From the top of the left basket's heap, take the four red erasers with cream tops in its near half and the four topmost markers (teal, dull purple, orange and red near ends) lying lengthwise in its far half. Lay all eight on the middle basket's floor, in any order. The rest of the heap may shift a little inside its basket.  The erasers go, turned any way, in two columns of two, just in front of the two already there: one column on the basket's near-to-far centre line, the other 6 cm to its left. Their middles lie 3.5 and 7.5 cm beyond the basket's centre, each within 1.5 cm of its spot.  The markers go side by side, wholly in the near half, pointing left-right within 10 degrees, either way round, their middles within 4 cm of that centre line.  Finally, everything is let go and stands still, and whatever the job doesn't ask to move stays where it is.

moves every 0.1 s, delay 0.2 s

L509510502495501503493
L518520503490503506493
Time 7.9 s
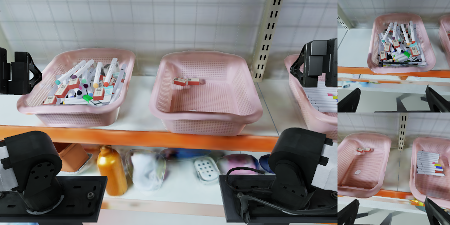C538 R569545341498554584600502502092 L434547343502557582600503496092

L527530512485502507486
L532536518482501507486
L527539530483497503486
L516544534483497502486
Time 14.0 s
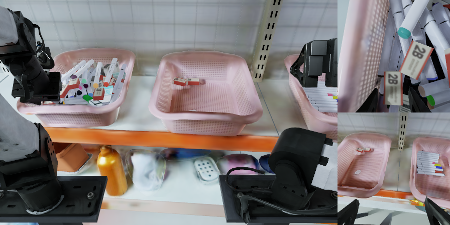C538 R569545341498554584600502502092 L422588379485588544598508516040

L500499501500500500486
L500498501500500500486
L500498501500500500486
L502483504503500500493
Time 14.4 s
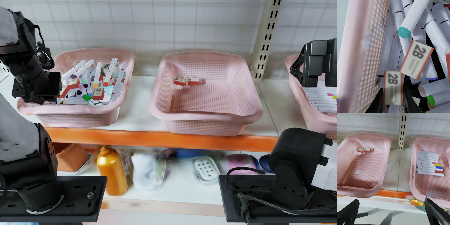C538 R569545341498554584600502502092 L422588379485589544598508516025

L505467507505499500493
L513466500508500498493
L520471494510500496490
L522478494516499499490
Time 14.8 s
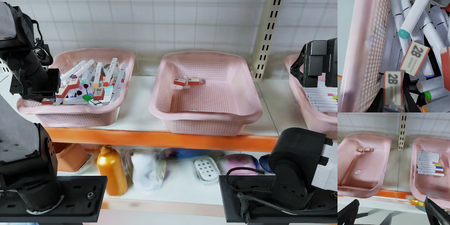C538 R569545341498554584600502502092 L423583379485588546598508517025

L521483498522497502490
L529489499521496502490
L535493499518494501490
L541499502512494500490
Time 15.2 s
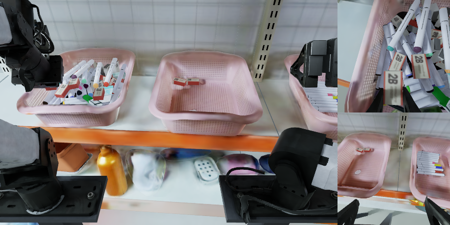C538 R569545341498554584600502502092 L429574380485576564599506516025

L542504502509494499490
L549496508509494497490
L556487513509495496490
L563486515508496496490
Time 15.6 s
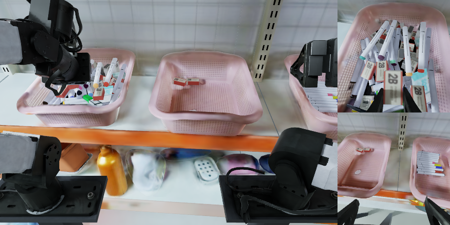C538 R569545341498554584600502502092 L448570383489564576599504511025

L568482517510498495490
L569488515508499495490
L569492513506500495490
L571497513505501495490
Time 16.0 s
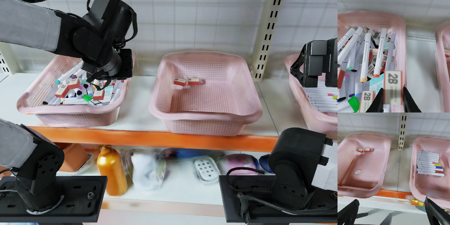C538 R569545341498554584600502502092 L476569388496561579600502503025

L572500513505502496490
L570511512504502497490
L568520512504503497490
L564531511503503497490
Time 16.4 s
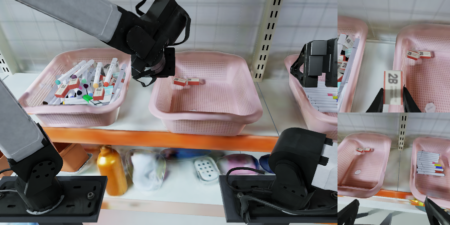C538 R569545341498554584600502502092 L498571392503559581600499498025

L560538511502504498490
L552542509500505499490
L546543507498507501490
L528535508497505501490
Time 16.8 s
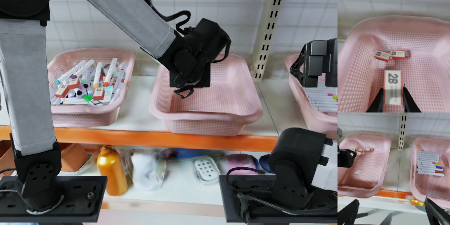C538 R569545341498554584600502502092 L523585398510557582600496491025

L516528509498504501490
L508519507498502501490
L505514505
L499508502499500502490
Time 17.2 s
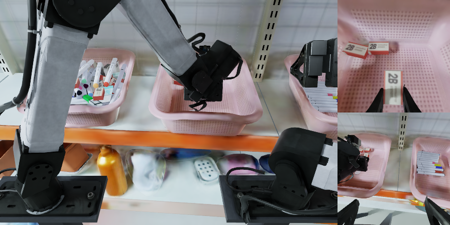C538 R569545341498554584600502502092 L529595400513559580599496487025

L494504499500499503490
L495502498
L495502499
L495502499
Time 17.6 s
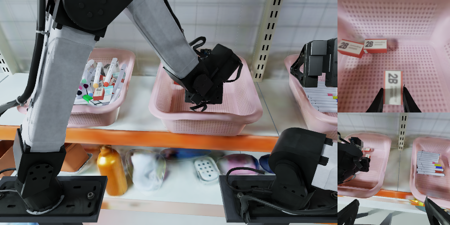C538 R569545341498554584600502502092 L530597401512560579599497487025

L495502499
L495502499
L495502499
L495502498
L496502498
L496502498
L497503498
L497503498
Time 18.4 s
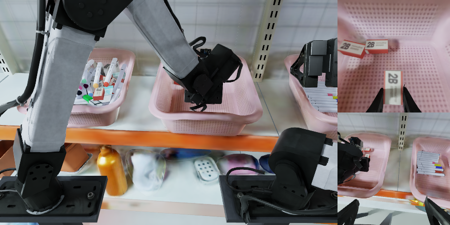C538 R569545341498554584600502502092 L529597401511559580599498487025

L497503498
L497503498
L497503498
L497503498
L497503498
L498503498
L498502498
L499502499
L499501499
L499501499
L499502499
L499502499
L499502498
L499502498
L499502499
L499502498
L499502498
L499502498500501500514
L499502498500501500514
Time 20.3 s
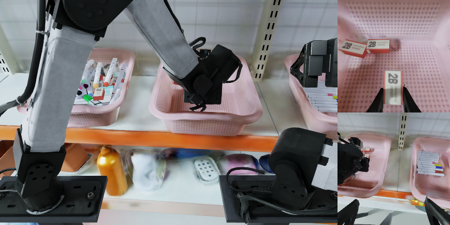C538 R569545341498554584600502502092 L529597401510559580599499488025

L499502498500501500509
hold
L505478497502499496500
L508456494504498492500
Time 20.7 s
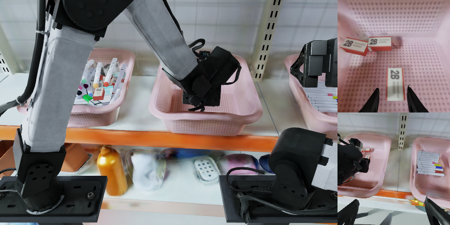C538 R569545341498554584600502502092 L528598400510560579599501487037

L490445490504496493500
L476438487504494492500
L461443482501495492500
L455451480499496492500
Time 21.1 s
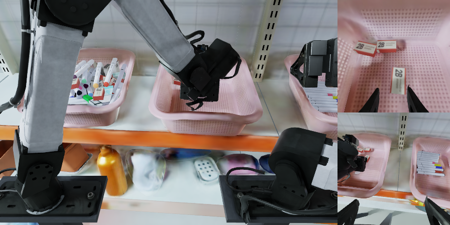C538 R569545341498554584600502502092 L523588397507560580600502490037

L449460481499497493500
L445465483499498493500
L440478483498498494500
L439488482498499493500
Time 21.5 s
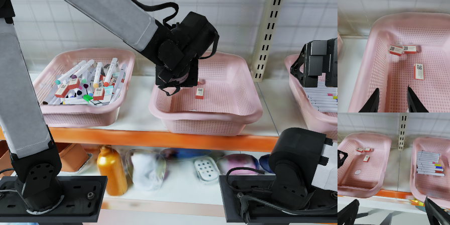C538 R569545341498554584600502502092 L507576391505561579600499495037

L440497482498500493506
L442502481498501493506
L445503482498503493500
L447503483498504493500
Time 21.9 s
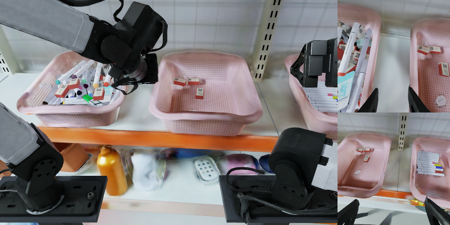C538 R569545341498554584600502502092 L482573386502561579600494502041

L451502486499504494500
L455502488500504495500
L460502492500502497500
L465501495500500499500
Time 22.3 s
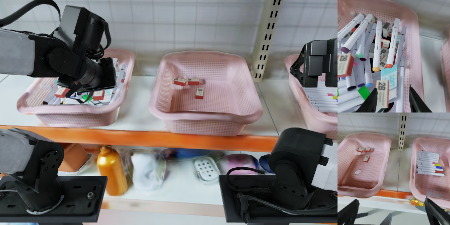C538 R569545341498554584600502502092 L458574382499562579599488510043

L474492504501499500500
L478483512503498502500
L484481513504497503500
L486478515505496503500
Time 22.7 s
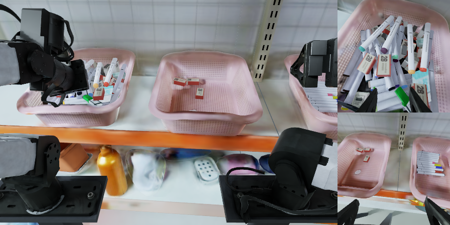C538 R569545341498554584600502502092 L441575381490563577597490520043

L493483511504498501500
L498487508504500500500
L501487507504501500500
L502486507505501499500
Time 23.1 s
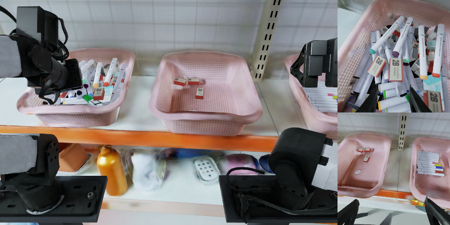C538 R569545341498554584600502502092 L438575382486565575597493524043

L502486507505501499500
L502486507505501499500
L502486507505501499500
L502486507505501499500
L502486507505501499500
L502487507504501499500
L502488506503501499500
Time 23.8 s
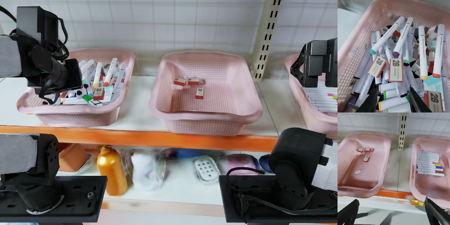C538 R569545341498554584600502502092 L438575382486564575597493524043

L502491504
L502495502
L502496502
L501496502
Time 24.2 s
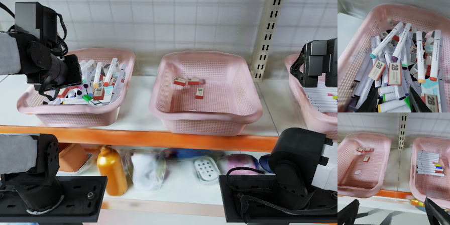C538 R569545341498554584600502502092 L438573383486562577597493523043

L501497502
L502497502
L502497502
L502497502
L502497502
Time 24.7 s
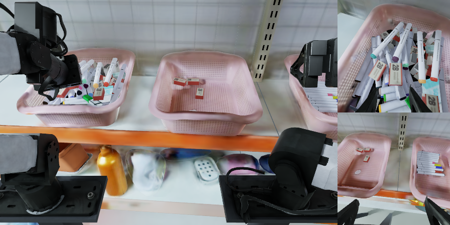C538 R569545341498554584600502502092 L438572383486562577597493524043

L502497502
L502497502
L502497502
L502497501
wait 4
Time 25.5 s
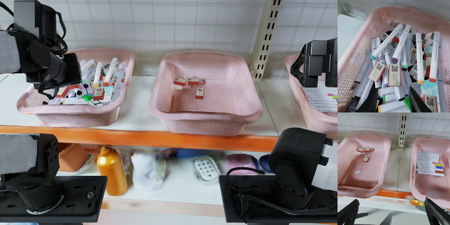C538 R569545341498554584600502502092 L438572384486562577597492523043

L503503505498502498500
L505505511495504496500
L504512515492504495500
L503517516490503496500
L501518511489502497500
L500515507491502498500
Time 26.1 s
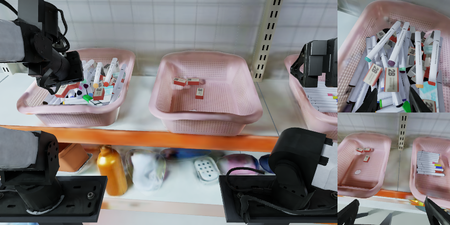C538 R569545341498554584600502502092 L439574387490568573597491522043

L499510505494501498500
L500509503494501498500
L498506500497500500500
L495504498499499502500
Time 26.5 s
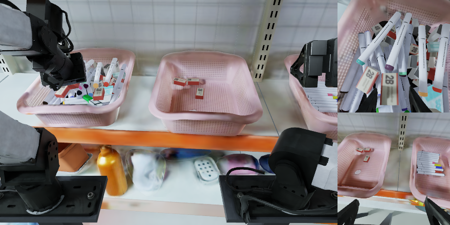C538 R569545341498554584600502502092 L439578390493574567597490521043

L495504497
L496504497
L497504497
L497504497
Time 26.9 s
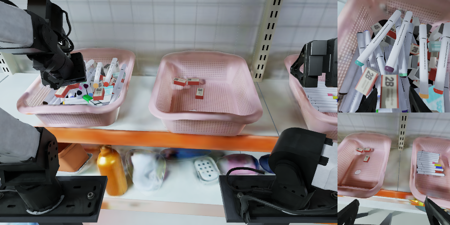C538 R569545341498554584600502502092 L439579391493575566597490521043

L497504497
L497504497
L498504496
L498505496
L498505496
L499505496
L499505496
L499505496
L499505496
L498511491497498500500
L497518486496496499500
L498510492498498500500
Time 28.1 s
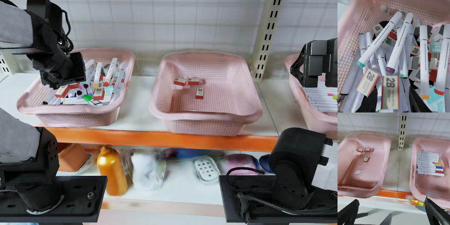C538 R569545341498554584600502502092 L438579391492575566597491521043

L499498502501500501500
L499493505
L499494504
L499494503
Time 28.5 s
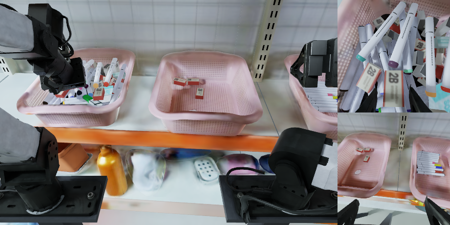C538 R569545341498554584600502502092 L438581389492576564597492522043

L499494503
L499494504
L500494504
L500494504
L500494503
L500494504
L500494504
L500494503
L500494503
L500494504
L500495503501499500493
L500495503501499500493
L500495503501500500486
L500496503501500500486
L500495503501500499486
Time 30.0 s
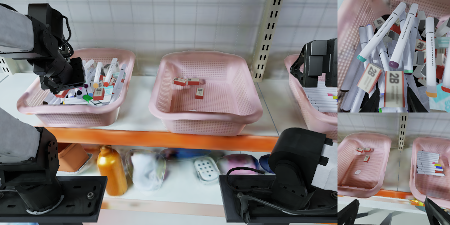C538 R569545341498554584600502502092 L438581389491576564597492522031

L500495503501500499486
L502482501503500500486
L504469499505500501486
L508475492505497502493
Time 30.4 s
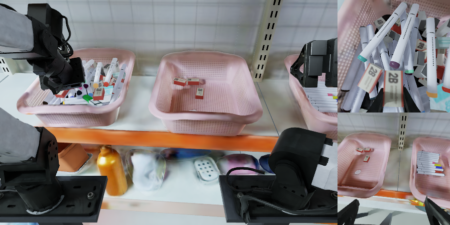C538 R569545341498554584600502502092 L437581389491576564597493522024

L512485488505495502493
L525494487504495502493
L533499487504495502490
L546494493505496501490
